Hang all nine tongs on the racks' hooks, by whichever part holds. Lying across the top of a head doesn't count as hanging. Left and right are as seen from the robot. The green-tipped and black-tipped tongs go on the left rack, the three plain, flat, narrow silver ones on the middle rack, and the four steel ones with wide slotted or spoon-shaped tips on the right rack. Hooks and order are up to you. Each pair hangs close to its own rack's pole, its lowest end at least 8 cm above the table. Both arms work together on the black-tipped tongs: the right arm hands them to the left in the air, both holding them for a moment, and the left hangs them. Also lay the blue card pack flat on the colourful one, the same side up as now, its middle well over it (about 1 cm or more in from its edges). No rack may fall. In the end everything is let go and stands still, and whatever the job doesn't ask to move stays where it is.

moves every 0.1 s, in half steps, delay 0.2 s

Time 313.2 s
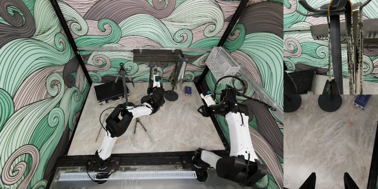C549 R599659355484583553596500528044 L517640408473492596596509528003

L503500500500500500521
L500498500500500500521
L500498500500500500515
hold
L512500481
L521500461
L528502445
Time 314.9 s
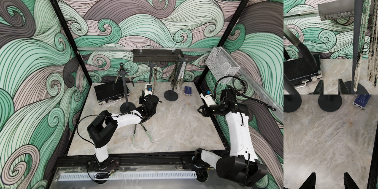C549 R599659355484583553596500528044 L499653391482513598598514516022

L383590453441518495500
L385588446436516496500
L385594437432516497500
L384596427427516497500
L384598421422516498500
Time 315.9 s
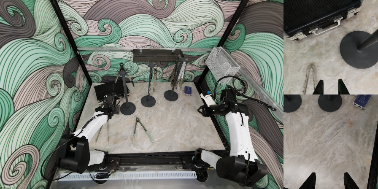C549 R599659355484583553596500528044 L443685373493582556600509500025

L422562412425526490500
L450564421441526492500
L469558436455522492500
L488542457473518495500
L498530472483514496500
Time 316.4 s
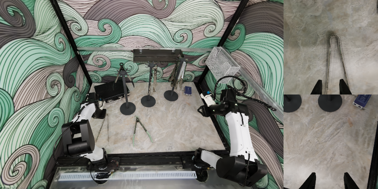C549 R599659355484583553596500528044 L424697362500598519600501493027

L504518478490510498500
L504510480492508500500
L504506483494506500500
L504504483494504500500
L504502483494504500500
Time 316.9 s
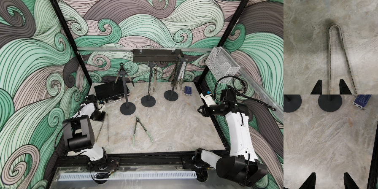C549 R599659355484583553596500528044 L424701360502599514599499488027

L504502483493504498500
L504502483493504498500
L504502483494502500500
L504502483494502500500
L504502483494502500500
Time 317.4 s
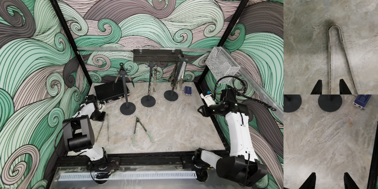C549 R599659355484583553596500528044 L424701360503599515599499487027

L502502482492502500500
L504502480492502500500
L504502480492502500500
L502502482493502501500
L504502480492502500500
L504502480492502500500
L504502480493502501500
L502502482494502500500
L502502482492502500500
L502502482493502501500
L502502482494502500500
L504500483494502500500
L502502482493502501500
L502500482493502501500
L502500482494502500500
L502506479492502500500
L500510476492500500500
L498514474492500500500
L498518474492500500500
L500518476494500500500
L499516479494502500500
L499516482494502500500
L501516486
L502518485494502500500
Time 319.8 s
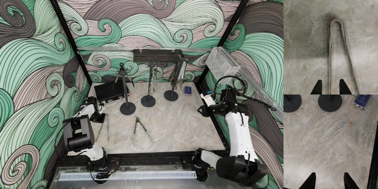C549 R599659355484583553596500528044 L423704359503599514599499489027

L504520483494502500500
L502520485494502500500
L503518486494502500500
L503518486494502500500
L503518486494502500500
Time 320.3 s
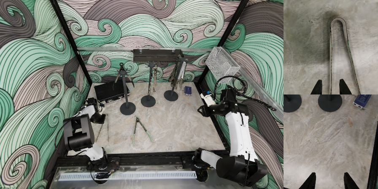C549 R599659355484583553596500528044 L423707359503599514599499489027

L502518485494502500500
L502518485494502500500
L502520485494502500500
L502518485494502500500
L502520485494502500500
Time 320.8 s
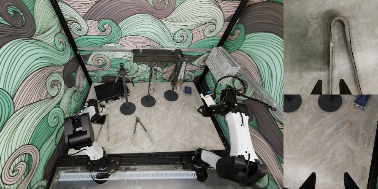C549 R599659355484583553596500528044 L423710359503599514599499489027

L502520485494502500500
L502518485494502500500
L502518485494502500500
L502518485494502500500
L502518485494502500500
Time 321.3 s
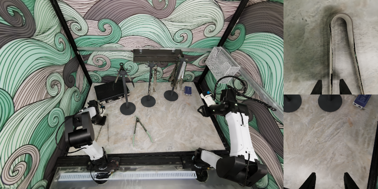C549 R599659355484583553596500528044 L423714359503599514599499489027

L502518485494502500500
L502520485494502500500
L500500500500500500500
hold
L500498500
L500496497
L500496497
L500494497
L502492496
L502490496
L502488496
L502488496
L502486496497502500473
L500484494493504501473
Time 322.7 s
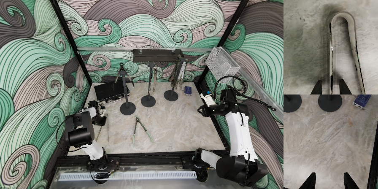C549 R599659355484583553596500528044 L423715358503599514599499489027

L500484494493504501491
L500484494493502501500
L502468490494502500500
L505448487494502500500
L512408492500502503498
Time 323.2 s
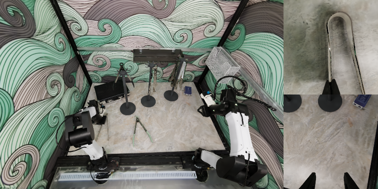C549 R599659355484583553596500528044 L423713359503599514599499489003

L520372492506502503498
L537346493515500508498
L554340488519498509498
L574352481525494510498
L582362479529490511498
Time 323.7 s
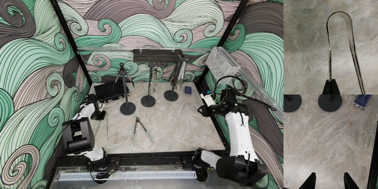C549 R599659355484583553596500528044 L428692363501597524599502486003

L590372485538486514498
L591376495545482516498
L590384509553478516498
L586386519560474515498
L586390535569474513498
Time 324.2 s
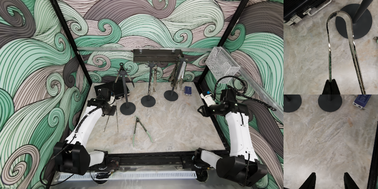C549 R599659355484583553596500528044 L452670362497588547598512483003

L589388549577474510498
L589382562580470508498
L592378570580468505498
L587366574581464502498
L581352570579462498498
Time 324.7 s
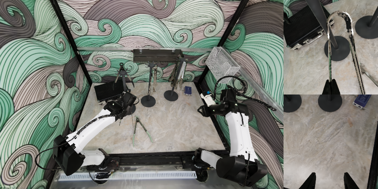C549 R599659355484583553596500528044 L478658368490566574596525491003

L574338565577458495498
L568332560574456492498
L557336556568454492498
L547346552564454493498
L527368554553458495498
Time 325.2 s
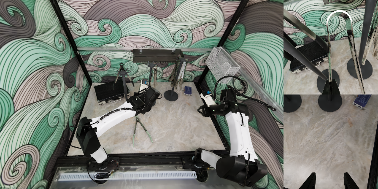C549 R599659355484583553596500528044 L501637383479533592596522514003

L513388553545462496498
L489422548533470500498
L475446544524476502498
L464464538515482502498
L469474534511486500498
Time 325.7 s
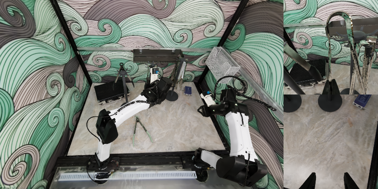C549 R599659355484583553596500528044 L509623396466512593594514532003

L492480518508490500498
L512486508506492500498
L528486501504494502498
L530478494503494500498
L527476491503494500498
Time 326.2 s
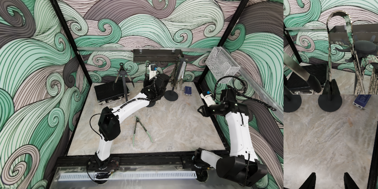C549 R599659355484583553596500528044 L509623402463509592592512536003

L529480493503494500498
L521486494501492501498
L514490495500492503498
L508490488500492503498
L502490479500492503498
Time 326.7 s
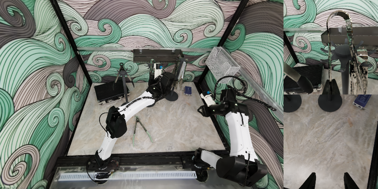C549 R599659355484583553596500528044 L516622404463508593593511536003

L508488452501492501498
L516486431503492500498
L516486423503492500498
L512482424504490502498
L492480444504490502498
